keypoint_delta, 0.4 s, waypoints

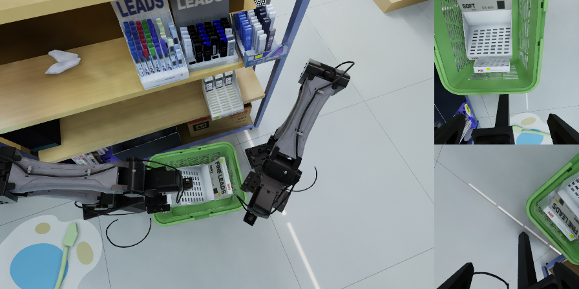R 148 757 102, 3 99 -14, -85 10 52, 92. L -180 773 119, 9 100 1, 16 0 -99, 91. Camera 1168, 0 94 35, 100 0 0

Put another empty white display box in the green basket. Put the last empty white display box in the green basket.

R500500500504500498496500502 L502487498507499495509501505
